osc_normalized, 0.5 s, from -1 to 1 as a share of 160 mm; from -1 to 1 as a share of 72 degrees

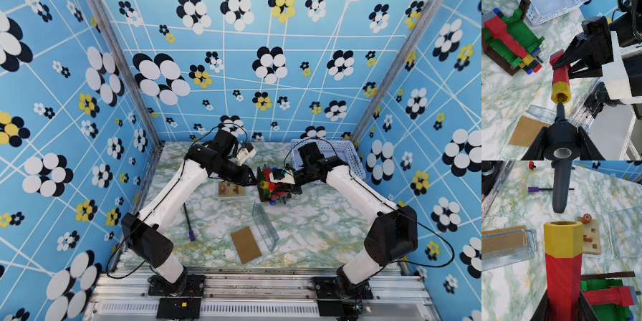R 308 -64 211, 3 75 -66, 97 13 19, 26. L 281 33 289, 7 -70 -71, -54 -62 57, 28. Camera -124 65 896, 64 1 -77, 1 -100 0

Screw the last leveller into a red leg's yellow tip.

[0.000, 0.000, 0.000, 0.000, 0.000, 0.000, 1.00, 0.012, -0.037, -0.029, 0.000, 0.006, -0.007, 1.00]
